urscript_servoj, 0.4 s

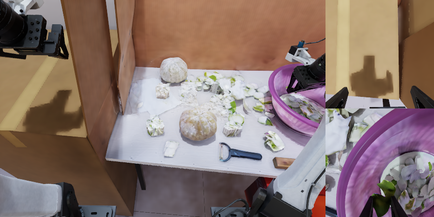R joints -33 118 103 -68 -13 -44, 379 -432 124, 23 12 -97, 21 -97 -7, 27. L joints 12 77 99 -83 6 11, 279 272 323, 48 0 -88, 0 -100 -1, 95. Camera -83 -1 568, 64 1 -76, 1 -100 0
servoj([-0.5807, 2.0562, 1.7975, -1.1807, -0.2258, -0.7758]) # right
rq_move(182) # right
servoj([0.2114, 1.3454, 1.7195, -1.4549, 0.0999, 0.1851]) # left
rq_move(0) # left

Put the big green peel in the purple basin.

servoj([-0.6592, 2.2358, 1.8290, -0.9829, -0.2115, -0.8138]) # right
rq_move(193) # right
